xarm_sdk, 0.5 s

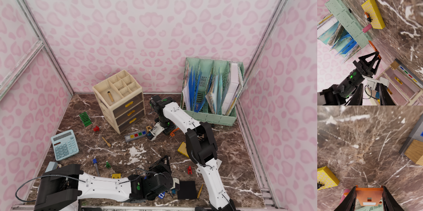R 398 -79 73, 5 -5 -100, 78 63 1, 43. L 211 -70 141, 86 -31 -40, -10 66 -74, 27. Camera -103 -57 912, 63 2 -77, 1 -100 -1
right.set_servo_cartesian([398.5, -78.7, 73.2, 179.5, 4.1, 128.7])
right.set_gripper_position(384)
left.set_servo_cartesian([211.0, -69.7, 140.6, -118.2, 32.8, -126.0])
left.set_gripper_position(235)

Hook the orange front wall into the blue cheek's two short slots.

right.set_servo_cartesian([316.8, -52.0, 137.8, 178.9, -14.3, 109.7])
right.set_gripper_position(263)
left.set_servo_cartesian([213.0, -70.7, 137.0, -118.4, 33.1, -126.1])
left.set_gripper_position(240)
